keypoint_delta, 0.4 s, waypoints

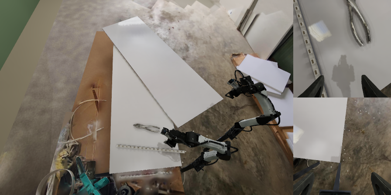R 739 1081 720, -30 88 38, 78 0 62, 94. L 156 1121 320, -52 81 25, 45 1 89, 62. Camera 1402, 0 85 52, 100 0 0

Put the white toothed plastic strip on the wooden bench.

L423527473442483467492485460
